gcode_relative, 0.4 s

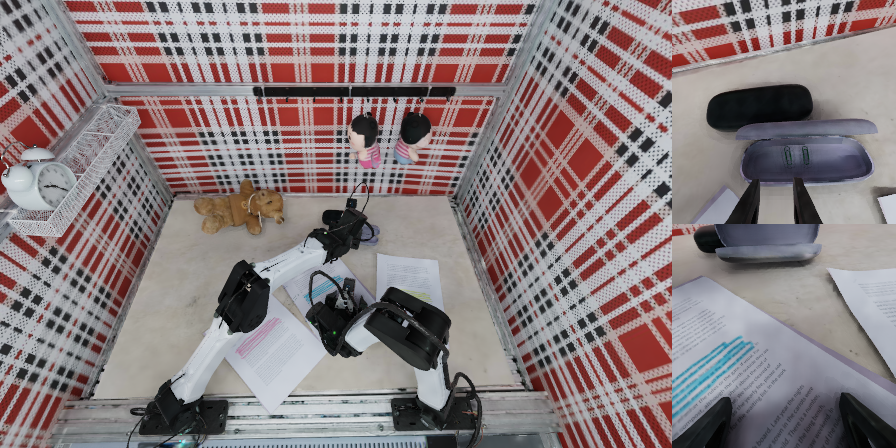R 313 -108 13, 86 -21 -46, -24 -97 -1, 79. L 512 -109 105, 77 -16 -62, -24 -97 -5, 25. Camera -112 -52 899, 63 -2 -78, -2 -100 1

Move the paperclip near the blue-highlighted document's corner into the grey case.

T1 G91 G1 X0.0 Y0.0 Z0.0 A-0.2 B0.0 C0.4 S78.4
T2 G91 G1 X-65.0 Y69.1 Z-21.5 A13.4 B18.7 C-12.1 S25.1
